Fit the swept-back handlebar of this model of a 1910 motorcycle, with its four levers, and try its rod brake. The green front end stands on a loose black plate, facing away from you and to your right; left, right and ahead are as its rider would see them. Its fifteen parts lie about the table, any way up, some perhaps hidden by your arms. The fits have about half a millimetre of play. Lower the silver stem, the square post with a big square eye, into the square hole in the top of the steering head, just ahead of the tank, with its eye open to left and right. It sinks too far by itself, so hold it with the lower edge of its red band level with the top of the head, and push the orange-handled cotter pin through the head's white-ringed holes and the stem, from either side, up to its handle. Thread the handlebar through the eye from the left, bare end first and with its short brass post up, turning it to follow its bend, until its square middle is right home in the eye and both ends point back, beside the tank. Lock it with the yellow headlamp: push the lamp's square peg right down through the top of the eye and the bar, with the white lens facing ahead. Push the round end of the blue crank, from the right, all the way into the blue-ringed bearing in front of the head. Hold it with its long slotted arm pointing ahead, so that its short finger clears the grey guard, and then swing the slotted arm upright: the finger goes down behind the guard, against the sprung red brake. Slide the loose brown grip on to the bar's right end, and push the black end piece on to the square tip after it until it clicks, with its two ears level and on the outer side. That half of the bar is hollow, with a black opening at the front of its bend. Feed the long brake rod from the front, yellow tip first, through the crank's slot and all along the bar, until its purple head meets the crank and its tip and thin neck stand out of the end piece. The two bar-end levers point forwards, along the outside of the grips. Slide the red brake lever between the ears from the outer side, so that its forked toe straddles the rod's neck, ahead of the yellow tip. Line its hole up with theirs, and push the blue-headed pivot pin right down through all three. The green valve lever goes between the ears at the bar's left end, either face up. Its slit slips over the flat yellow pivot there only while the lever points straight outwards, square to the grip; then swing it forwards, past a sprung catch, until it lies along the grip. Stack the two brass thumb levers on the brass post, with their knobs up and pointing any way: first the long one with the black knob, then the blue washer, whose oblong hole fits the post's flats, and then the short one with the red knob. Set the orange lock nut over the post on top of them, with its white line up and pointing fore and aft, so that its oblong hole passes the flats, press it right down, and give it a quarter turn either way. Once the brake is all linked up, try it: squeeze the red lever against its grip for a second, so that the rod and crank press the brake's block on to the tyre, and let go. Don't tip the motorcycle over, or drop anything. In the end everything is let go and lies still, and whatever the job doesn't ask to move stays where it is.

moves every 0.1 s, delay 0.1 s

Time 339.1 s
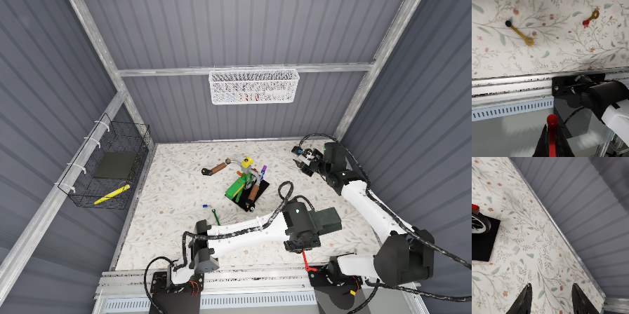C551 R562666383458546578554444562040 L555674293530595507595470505007

L490444503494485485494
L490444520493482483494
L490445533493480482494
L488453533495483485494
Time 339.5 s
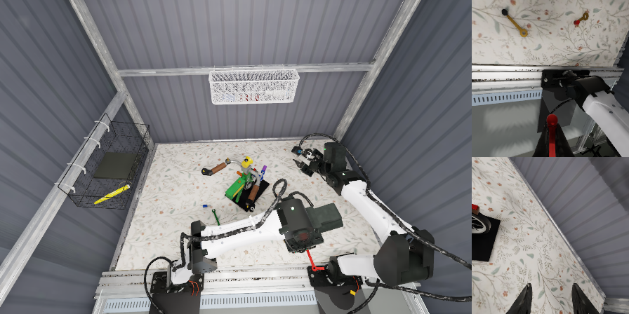C551 R562666383458546578554444562040 L554666297536593506591463521007

L490458535496484485494
L491460534496486485494
L490459537497485484494
L488457542498484483494
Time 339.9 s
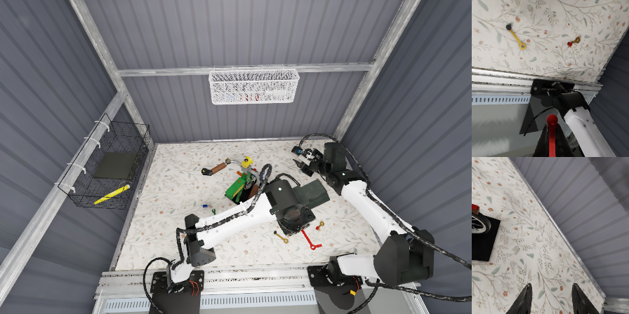C551 R562666383458546578554444562040 L552663310540591507584460538007

L487455541499485483494
L486455539499486482494
L490458525500490485494
L488458525501490484494
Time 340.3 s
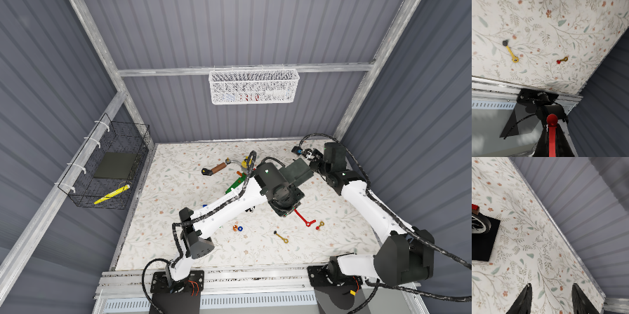C551 R562666383458546578554444562040 L548660325545589510573456552007

L486457527501490484494
L484456532501488483494
L479456539501486484494
L478457538501487484494
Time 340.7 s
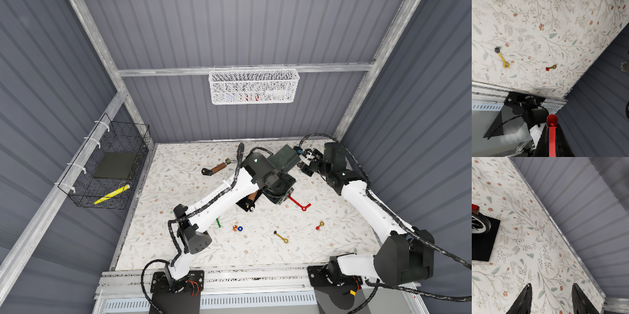C551 R562666383458546578554444562040 L544657336550586514563453562007

L478455535502487483494
L478454534503488483494
L476453533504488483494
L475452531504488483494
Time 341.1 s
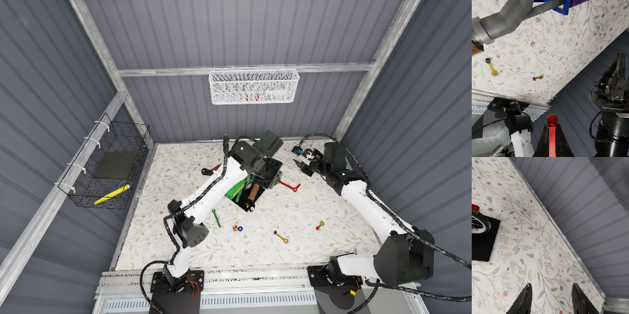C551 R562666383458546578554444562040 L537655350554583518550452572007

R497501495498503499486 L473451530505488483494
R493503490496506497486 L472450528506489484494
R491504486494508496492 L472450526507489484494
R492503486495506497500 L480454516507493486494
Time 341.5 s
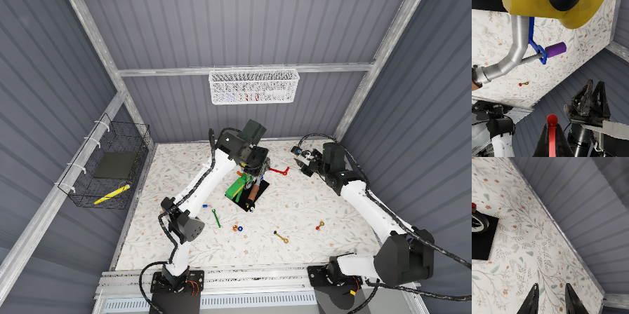C551 R561667383462549578555444562027 L528652362557579524536450578007

R491496485497504498500 L483455510508494488494
R489492484499502498500 L486457505508496489494
R483490482500499499500 L486458504508496490494
R484490483 L485459505508496490494
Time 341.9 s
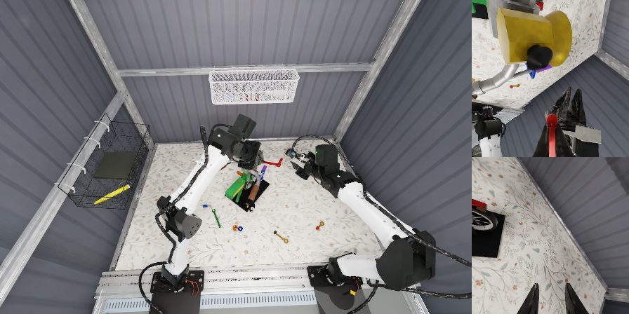C551 R557667379464552578554444563027 L524650367558577528530448580007

R489492486500499500500 L487459503508496491494
R491494488 L489459501509497491494
R492494489500499500500 L491459499509497491494
R492493489 L491459499509498491494
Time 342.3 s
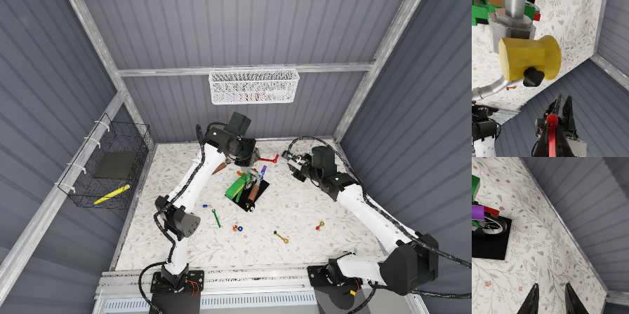C551 R553666377463552577553444563027 L522649370558576529527448581007

R492493489 L490460499509497492494
R491493489500499500500 L490462499508497492494
R493494490 L491462498508498492494
R496494492 L492462497508498493494
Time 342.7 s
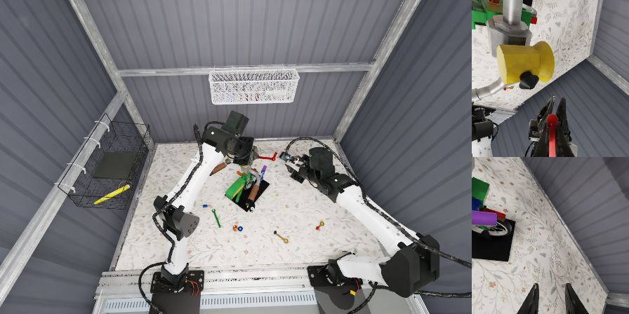C551 R551666375462552577552443564027 L520649371558575531524448582007

R499494494 L494462496509499493494
R499494494 L495463495509499493494
R498494494 L495463495508499493494
R499494494 L495463495508499493494
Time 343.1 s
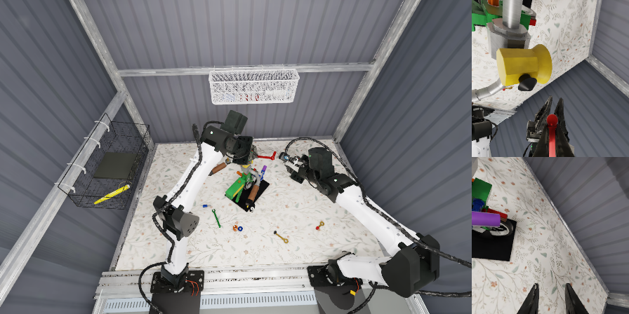C551 R551666374463552577552444564027 L520648371559575531524447581007

R499494495 L496466495508499494494
R499497497 L497474496506500495494
L499487498503500497494
L501499502
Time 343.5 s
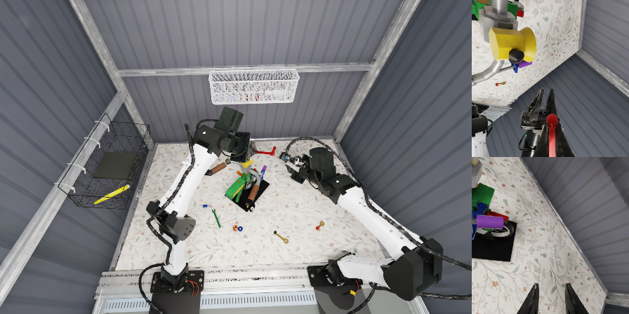C551 R551664373462551577552443564027 L518637369563568537520440577007

L502506503
L502507503
L502507503
L502507503
L502507503
L501506503
L501506502
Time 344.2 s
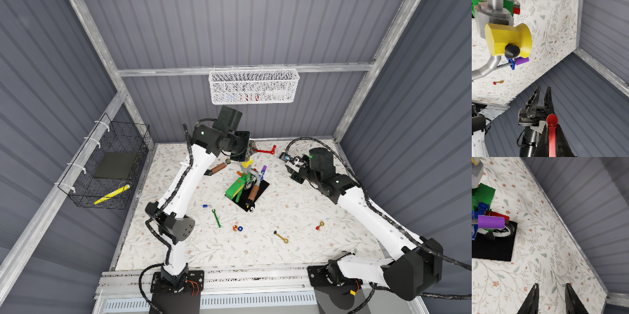C551 R551664373462551577553443564027 L518638370563568537520440577007

L501503501
hold
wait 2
R497500486499505496500 L492497507500498498494
R493499472498510492500 L484494514500495496494
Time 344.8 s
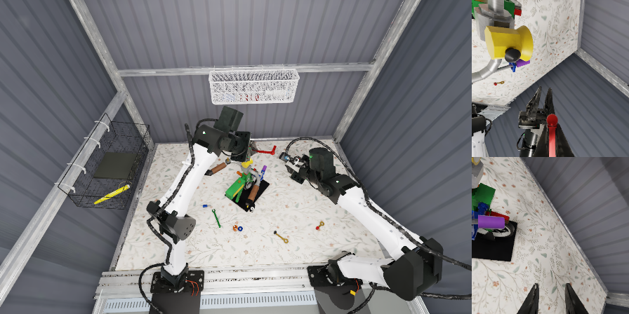C551 R550664373463552577553443563027 L518639370563569537520440578007

R494499469498511492500 L483493515500495496494
R498491469501511494500 L485493513501495496494
R500486473504511496500 L490494508501497497494
R495482471506510498500 L491494507501497497494
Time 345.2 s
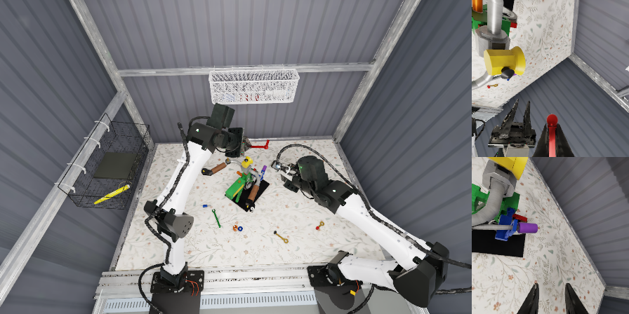C551 R544662362470554579551440561027 L513637376563566541513440579007

R496484478505508499500 L492495504500498498494
R494482482506507503500 L495497501
R490479485507506507500 L499497499
R482474482509504510500 L500497497
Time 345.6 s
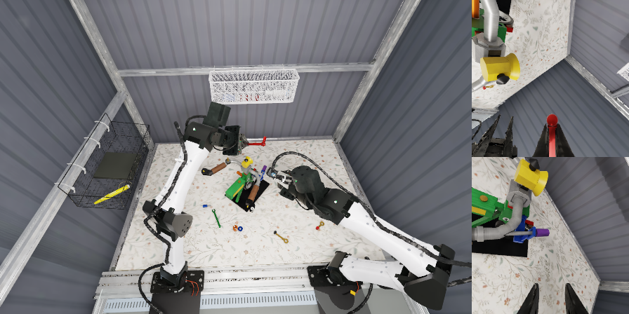C551 R538658353471549582553437557027 L511637378563566542510439579007

R483475485508502510500 L500497498
R483473499509506516500 L500497498
R480473511510508521500 L500497498
R476472519511509526500 L499498498
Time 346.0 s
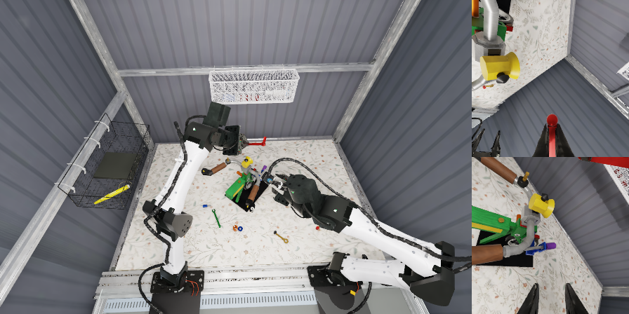C551 R531652349465540585560440553027 L511637377563565542510439579007

R473476522510509528500 L499498498
R475479523509509529500 L499498498
R477481521509508529500 L499499499
R480481519509507530500 L499499499
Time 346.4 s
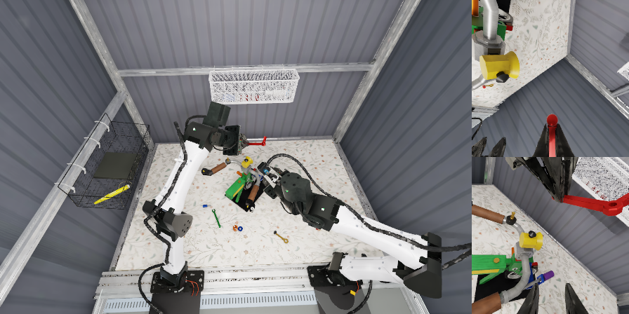C551 R522646355463524590577453544027 L511637377563565542510439579007

R482481517509507530500 L499499499
R485481515508506531500
R486481513508506531500
R489482512508505532500
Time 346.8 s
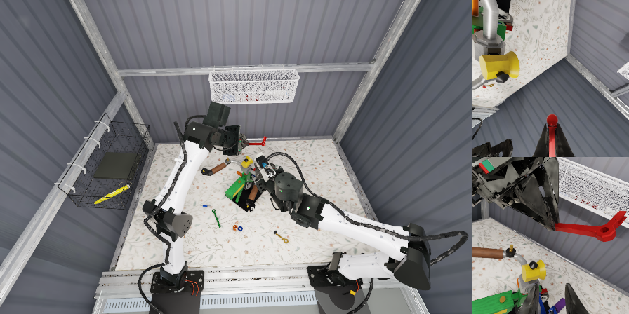C551 R516642360464508593589473537027 L511637377563565542510439579007

R491483510508505532500
R494485508508504531500
R496486506508503531500
R499487504508502531500
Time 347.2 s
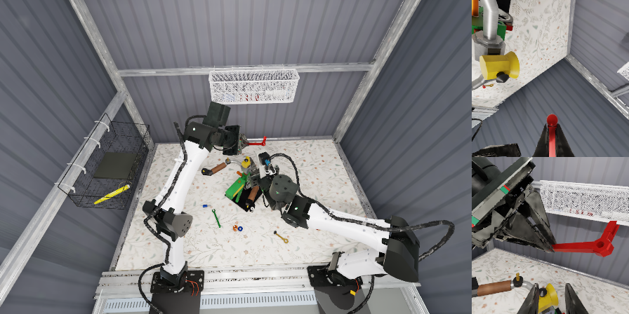C551 R513638363467492594595496532027 L511637377563565542510439579007

R500488503508502531500
R502490502507501531500
R504491500507501531500
R507494498507500531500
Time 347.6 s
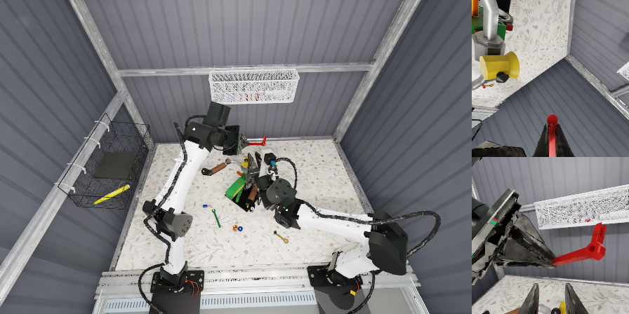C551 R512635364474478594593522531027 L511637377563565542510439579007

R508495497507500531500
R509498496507499529500
R510500496506499528500
R511503495506499525500
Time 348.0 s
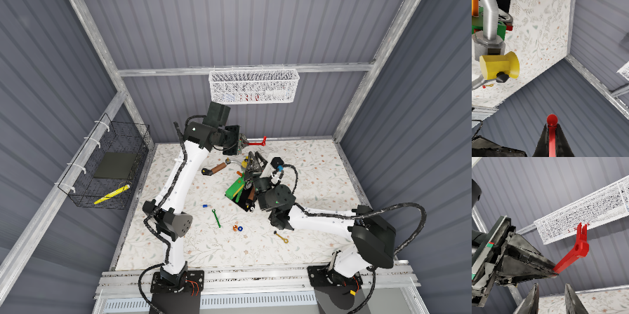C551 R514634363481466592583545534027 L511636377563565542510439579007

R511505495505498523500
R508508496504498519500
R505511497503497515500
R503509501502498510500
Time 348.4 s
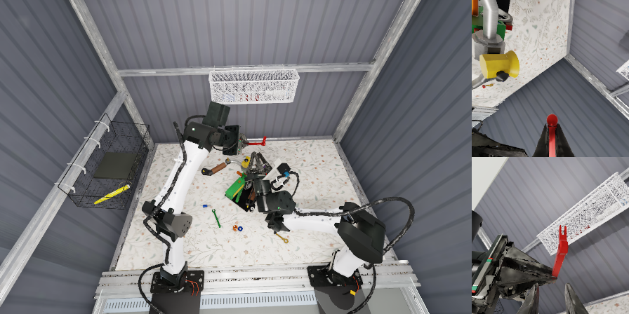C551 R517634362488458590570561538027 L511636377563565542510439579007

R502508504501499505500
R501505507
R501504510500501500500
R499505509
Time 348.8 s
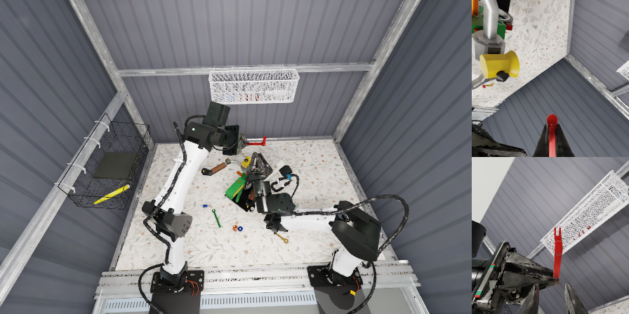C551 R517634362490456589565565540027 L511636377563565542510439579007

R499505509
R499504507
R499503506
R499503505
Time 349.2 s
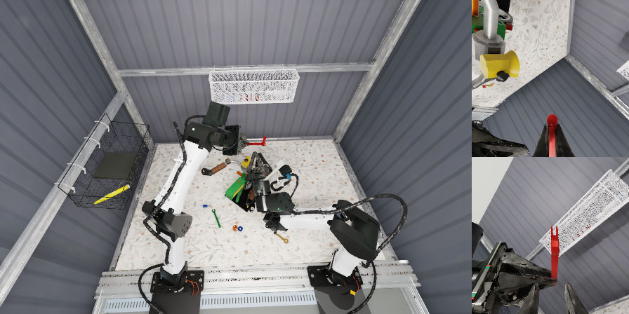C551 R518635363491456589565565539027 L511636377563565542510439579007

R498502503
R498501501
R498499500
R498499500
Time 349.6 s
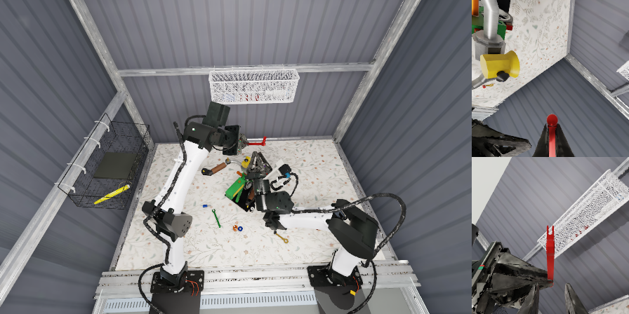C551 R518635364491456589565565539027 L511636377563565542510439579007

hold
hold
hold
hold
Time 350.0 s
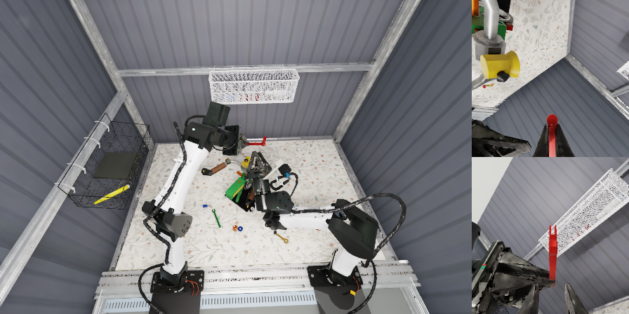C551 R517635364490456589566564539027 L511636377563565542510439579007

hold
hold
R499498504
R498497509
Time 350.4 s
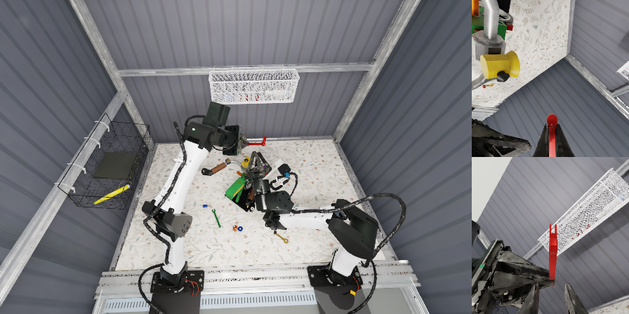C551 R517635364490456589566564539027 L511636377563565542510439579007

R497496513
R496498515
R495501510
R496501509
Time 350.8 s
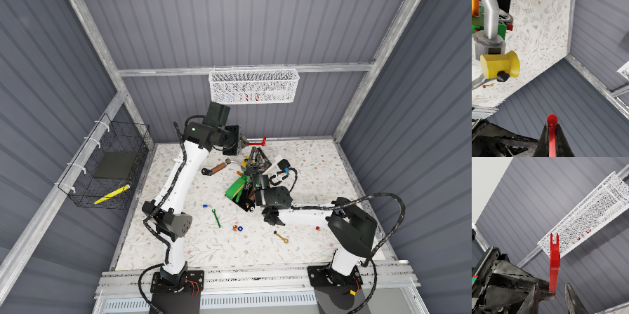C551 R517633369491455589567563538027 L511636377563565542510439579007

R496499509
R497498510
R498498510
R498500508499499502500
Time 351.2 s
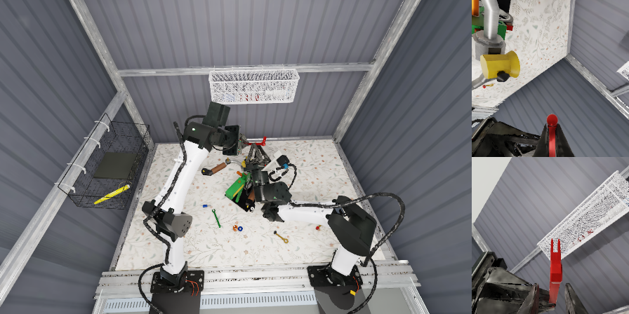C551 R517631371491455589567563539027 L511636377563565542510439579007

R497501507
R497502504
R498503502
R499503501
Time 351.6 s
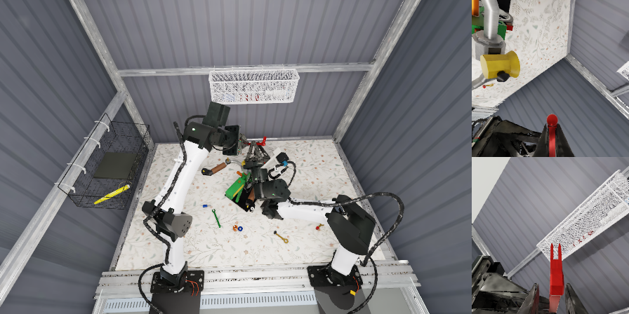C551 R516630373491456589567563538027 L511636377563565542510439579007

R499503501
R499503501
R499503501
hold
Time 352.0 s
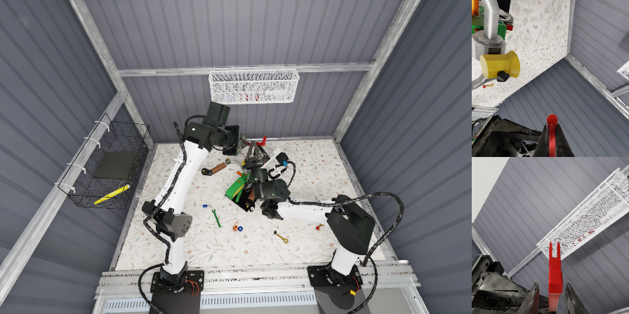C551 R516631373491456589567564538027 L511636377563565542510439579007

hold
hold
hold
R501499499
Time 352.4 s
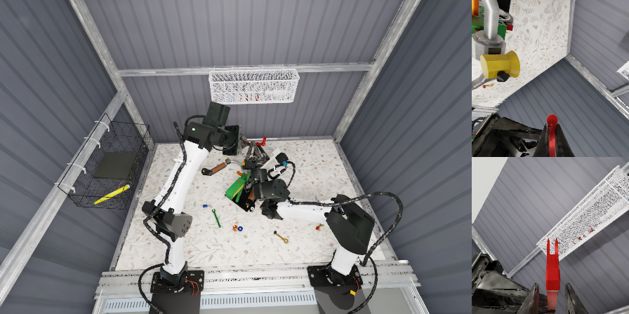C551 R516631373491456589566565539027 L511636377563565542510439579007

R502498498
R502498498
R502498498
R502498498
R502498498
R502498498500500500474
R502498498501500500474
R501498498501500500491
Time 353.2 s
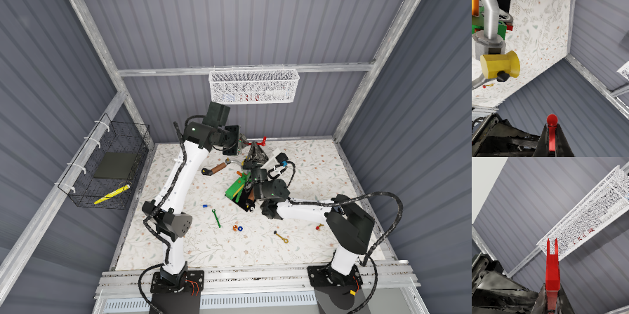C551 R516631373491456589566565539007 L511636377563565542510439579007

R502499498500500500494
R502499498500500500494
R502499498500500500494
R501499498
R501499499
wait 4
L499500500501499500528
L500500500501499500528
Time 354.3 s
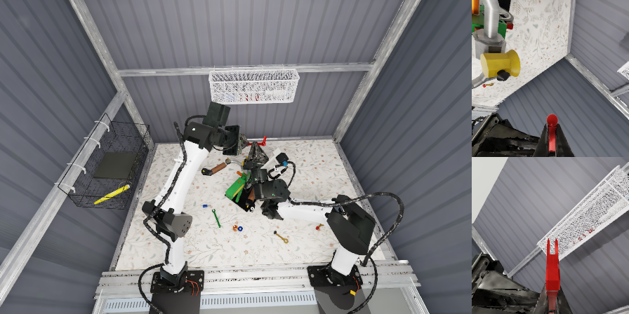C551 R516631373490456589566565539008 L511637377563565541510440579014

L500499501501499500520
L500494502
L501493501
L501493501
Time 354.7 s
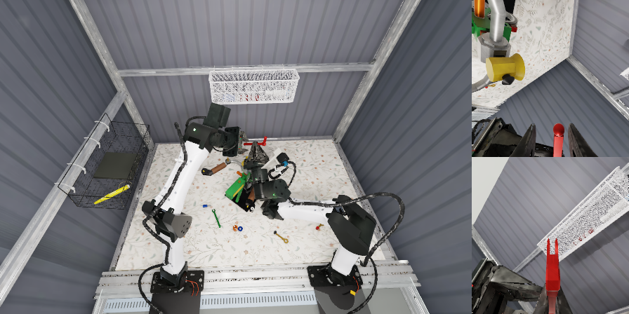C551 R516631373490456589566565539008 L510638377562566541510441580033

L501493500
L500494499
L494491493500501500500
L488489488499502501500
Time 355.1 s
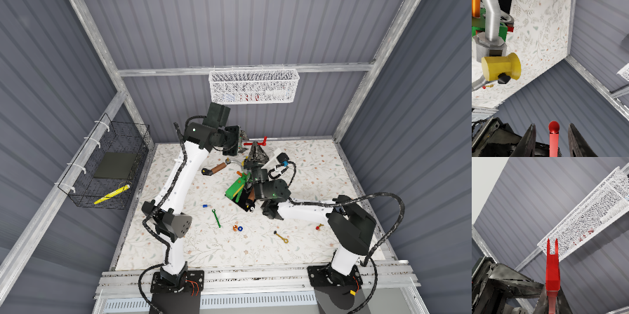C551 R516631372490456589566565539008 L510636377563565543510439579033

L483487485
L481491484496501501500
R511500500500500498494 L483495486496502501500
R522500501499500496494 L486496487496502501500
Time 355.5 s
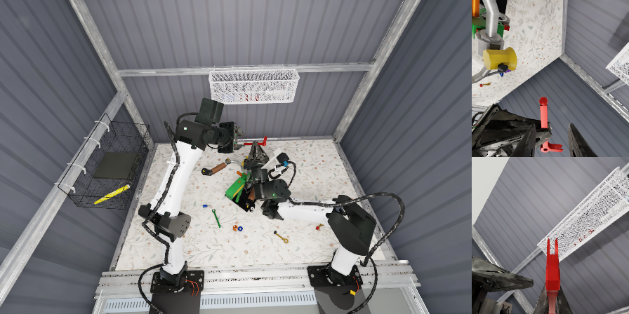C551 R516631372490456589566565539008 L505629375563563546507437577033

R529501500498503490494 L492500490497503501500
R529500499497504487494 L496505492496503502500
R512506497496504481494 L500512494495503502500
R498516497493504475494 L501512496495503502500
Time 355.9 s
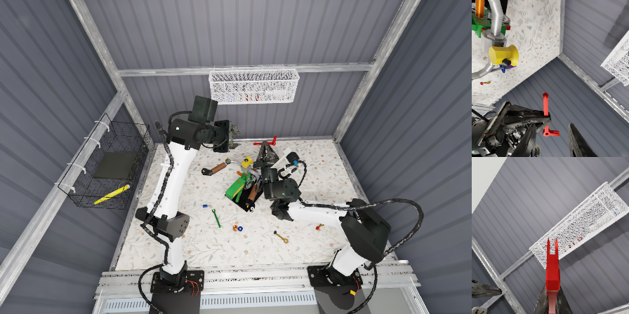C551 R527630372492458590572560535008 L503626373563562547506436577033

R489522497492504471494 L501513497495503502500
R487525495492505469494 L501513498496503502500
R490522490493505469494 L501511499496503502500
R491518484494505469494 L501510500497502501500
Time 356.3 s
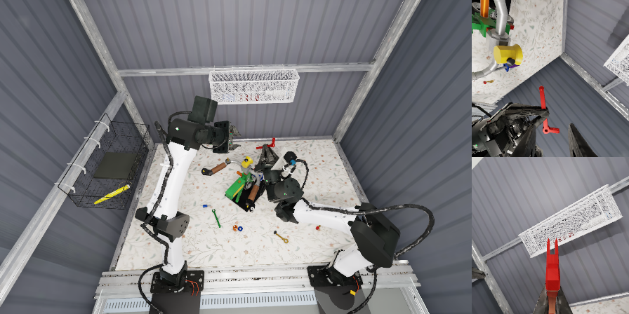C551 R524635371486467593587540528008 L503627372563564545508437577033

R496515480496506469494 L501509502497501501500
R500512477497506470494 L501507503
R503512475498506470494 L501504503
R505512473498507470494 L501502502
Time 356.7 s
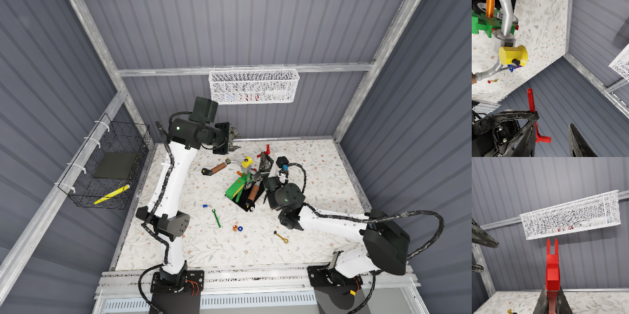C551 R523637363480473594596515525008 L503629372563565542510440579033

R506512473499507470494 L500500501
R507513473499506470494 L500498500
R509514475499506469494 L500498500
R511515475500506469494 L500498500
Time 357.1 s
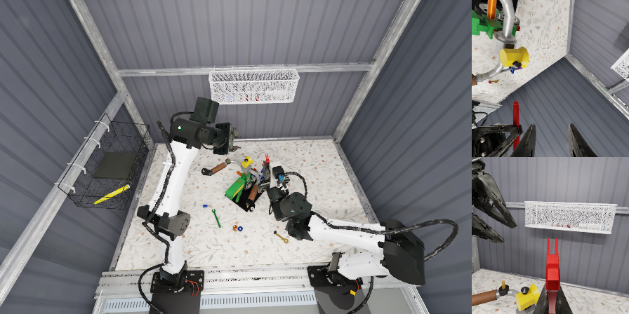C551 R524639354476478595597488522008 L503630372563566542510440579033

R511516476501506469494 L500498500
R511518477501505469494 L500498500
R511518478501505469494 L500498500
R512518479501505469494 L500498500
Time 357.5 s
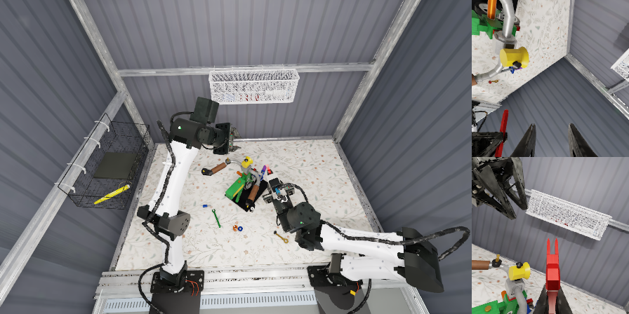C551 R527642346473482595590461519008 L503630372563566542510440579033

R513518479502505470494 L500498500
R513520480502505469494 L500498500
R513521482503504469494 L500498500
R514521483503504470494 L500498500
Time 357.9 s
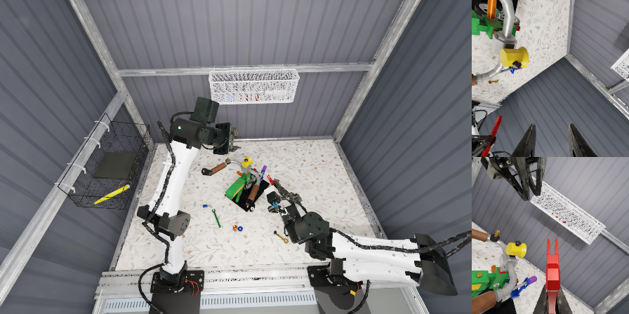C551 R530646338470486594576437515008 L503630372563566542510440579033

R514521484504504470494 L500498500
R513521484504504471494 L500498500
R511522486504504472494
R510523487505504473494
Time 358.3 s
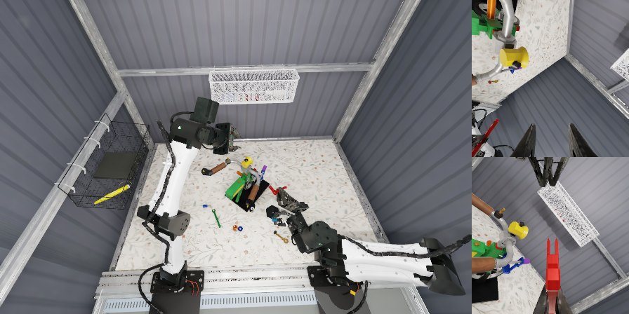C551 R534650333467489594558419511008 L503629372563566542510440579033

R505526490505505473494
R502528491505505473494
R497531493505505474494
R495533494505505476494
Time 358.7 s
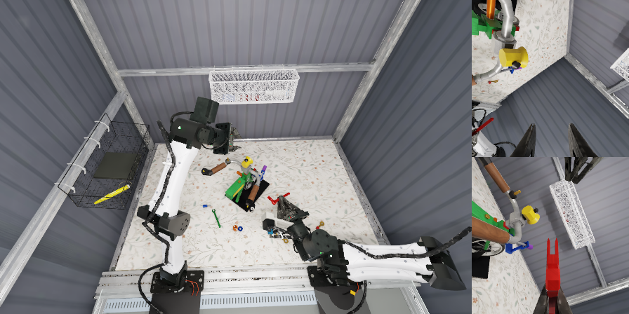C551 R534659329466493594533406505008 L503629372563565542510440579033

R495533494505505478494
R497528495505504482494
R500517496504504489494
R500511498503503493494
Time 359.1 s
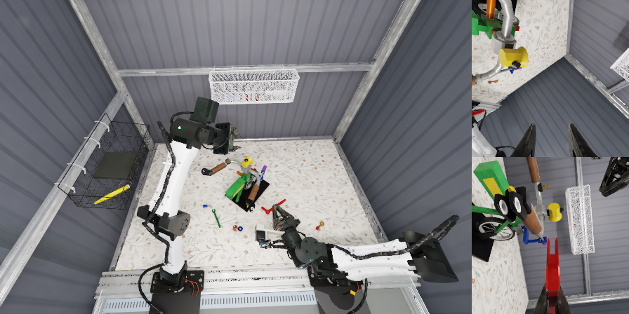C551 R531670327466497594510400500008 L503629372563565542510440579033

R498509498502502495494
R497511499501502495494
R497511499501501496494
R497509501500502497494
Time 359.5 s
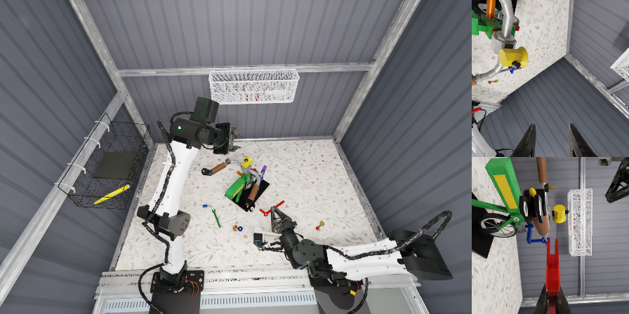C551 R530672327466497594504400498008 L503629372563565542510440579033

R496507502
R495505504500502499494
R494503505
R494500504500502500494
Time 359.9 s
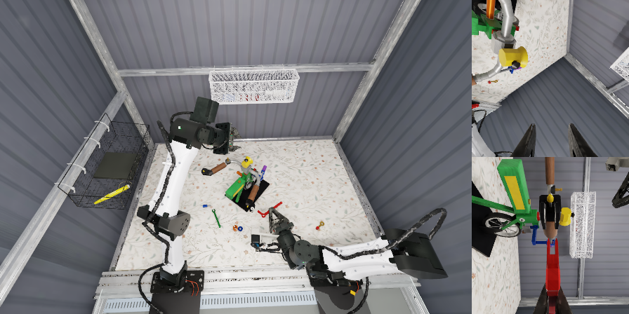C551 R528675327466498594500400498008 L503629372563565542510440579033

R496497504500502502494
R498495503500502503494
R499494503500502503494
R499495503500502503494
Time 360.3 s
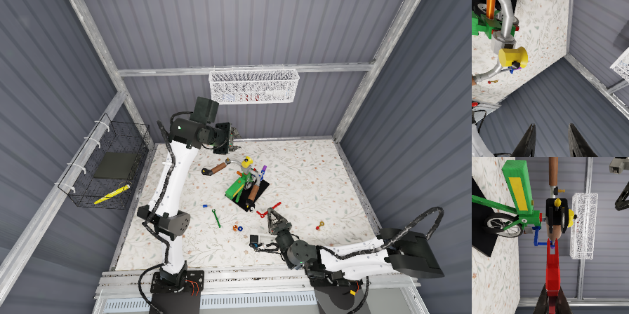C551 R528676327466498594499400498008 L503629372563565542510440579033

R498495503500502503494
R499496502500502502494
R500498501
hold
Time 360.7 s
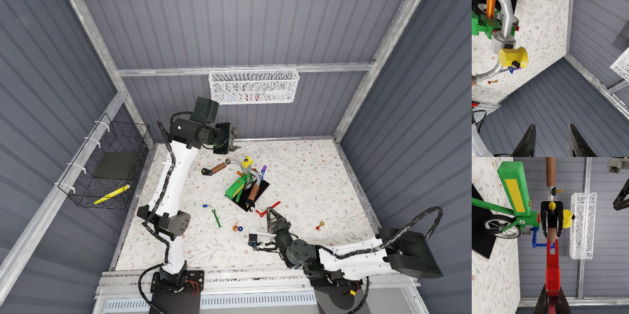C551 R527675328467497594500400498008 L503629372563565542510440579034

hold
hold
hold
hold
